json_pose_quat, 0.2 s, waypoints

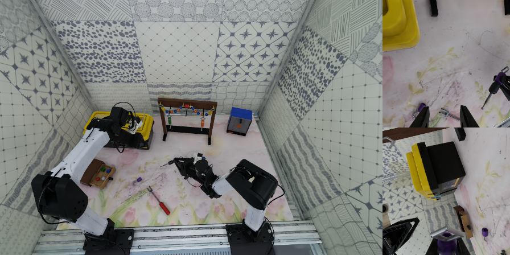R 312 17 119, 64 74 -20, -29 0 -96, 16. L 356 186 208, 26 -37 -89, -25 -92 31, 34. Camera -97 -28 876, 64 -4 -77, -4 -100 2
{"right": {"position": [0.312, 0.017, 0.119], "rotation": [0.614, -0.691, 0.349, -0.155], "gripper": 0.016}, "left": {"position": [0.356, 0.186, 0.208], "rotation": [0.177, 0.967, -0.101, 0.152], "gripper": 0.034}}

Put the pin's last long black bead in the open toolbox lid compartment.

{"right": {"position": [0.312, 0.017, 0.120], "rotation": [0.615, -0.690, 0.349, -0.153], "gripper": 0.002}, "left": {"position": [0.335, 0.134, 0.198], "rotation": [0.145, 0.933, -0.284, 0.170], "gripper": 0.035}}
